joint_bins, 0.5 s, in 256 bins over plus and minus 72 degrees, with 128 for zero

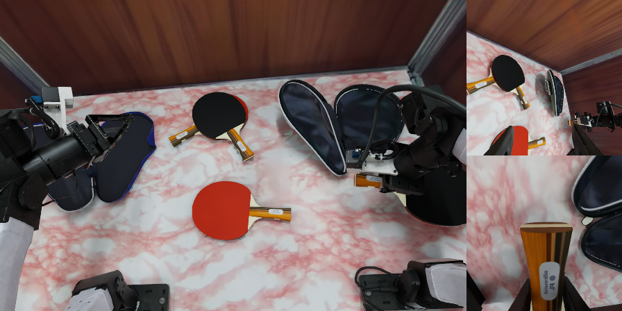R joints 2 78 54 -65 -7 -75, 216 -284 105, 1 13 -99, 97 -23 -2, 28. L joints 12 57 50 -27 50 -31, 298 242 284, 69 -63 -35, -14 -59 79, 57. Camera 0 2 729, 44 6 -89, -3 -100 -9

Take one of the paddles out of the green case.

129 126 111 142 127 119 0 128 128 128 128 128 128 156
